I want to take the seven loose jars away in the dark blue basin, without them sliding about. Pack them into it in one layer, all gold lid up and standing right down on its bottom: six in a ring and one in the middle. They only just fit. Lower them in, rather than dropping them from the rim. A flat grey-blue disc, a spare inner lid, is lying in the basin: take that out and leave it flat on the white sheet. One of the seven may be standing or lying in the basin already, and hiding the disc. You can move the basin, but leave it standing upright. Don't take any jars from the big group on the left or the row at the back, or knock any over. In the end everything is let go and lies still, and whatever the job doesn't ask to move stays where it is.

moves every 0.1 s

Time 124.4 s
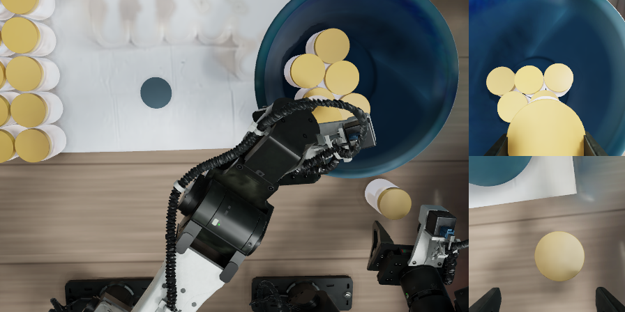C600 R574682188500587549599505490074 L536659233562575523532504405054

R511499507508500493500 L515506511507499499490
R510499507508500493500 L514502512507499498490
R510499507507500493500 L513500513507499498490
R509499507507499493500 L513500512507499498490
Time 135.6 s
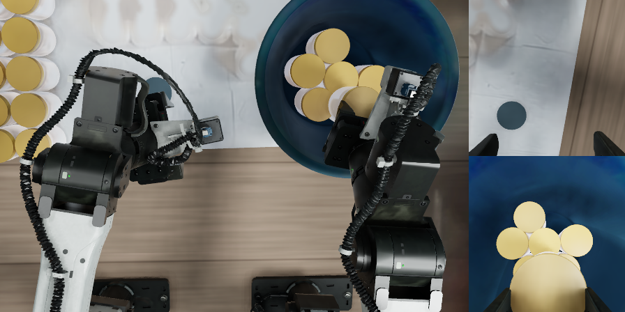C600 R550661239511585551598500479054 L484675228539592504520496402074

R507507514504504499490 L498489504507503496500
R507506512504504499490 L498488505507503496500
R507503511504504499490 L500487505506502496500
R506500510504504499490 L502486505506502496500
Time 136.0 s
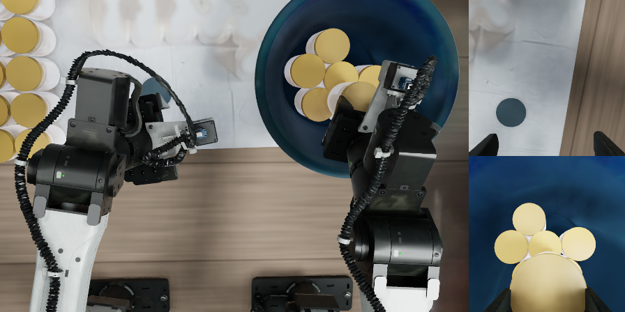C600 R550663240511585551598500479054 L482676228539592504519496402074

R506499509504504499490 L504486505506502496500
R506499508504504499490 L504486506507502496500
R507499508504504499490 L504486506507502496500
R507499507504504499490 L504486505506502496500
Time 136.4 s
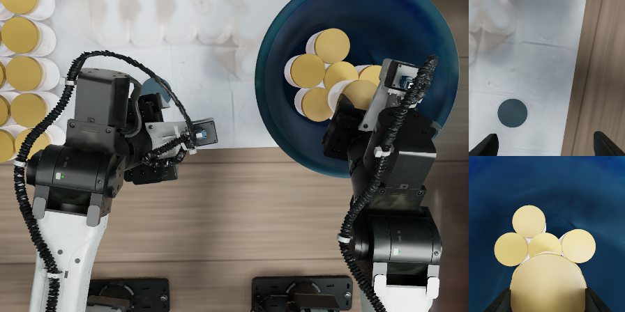C600 R550663241512585552598500478054 L482675228539592505518497402074

R505499506503504499490 L503487505505501496500
R503500504502503500490 L502490504504501497500
R502500502 L501494504503500498500
L501495504
